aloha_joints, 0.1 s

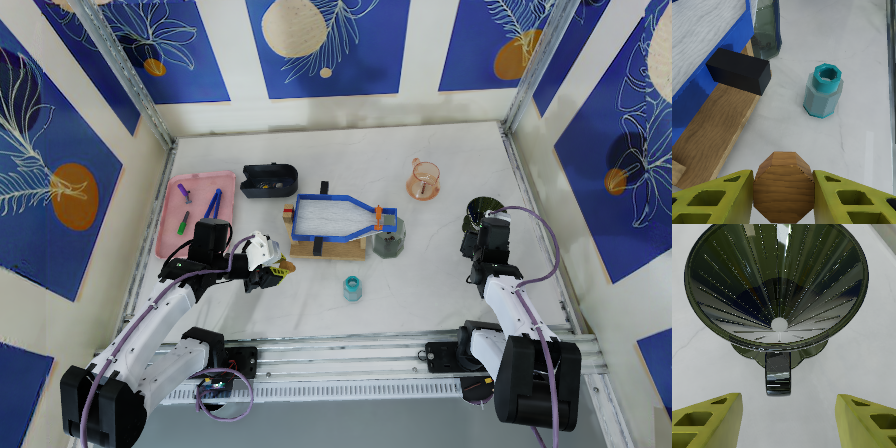R joints -8 55 19 -6 11 9, 273 -379 75, 69 -29 -67, -38 -93 1, 47. L joints -16 51 33 -33 46 43, 183 125 156, 22 -81 -54, -97 -26 0, 28. Camera -177 -33 935, 52 4 -86, -1 -100 -5
[-0.278, 0.884, 0.574, -0.579, 0.808, 0.750, 0.30, -0.146, 0.962, 0.338, -0.113, 0.190, 0.155, 0.50]

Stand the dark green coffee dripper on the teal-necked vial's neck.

[-0.278, 0.884, 0.574, -0.579, 0.808, 0.750, 0.17, -0.166, 1.078, 0.300, 0.090, 0.150, 0.128, 0.49]
